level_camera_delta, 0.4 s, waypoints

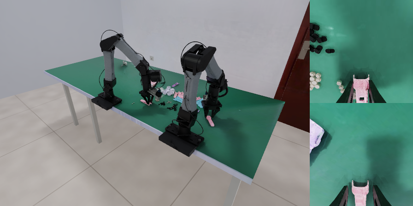R 314 599 875, -2 100 -1, 100 2 5, 39. L -45 597 1042, 11 99 -12, -65 -2 -76, 24. Camera 618, -1 50 86, 100 1 0

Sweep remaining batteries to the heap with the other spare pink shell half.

R500500500500500500491 L498489496500500498489
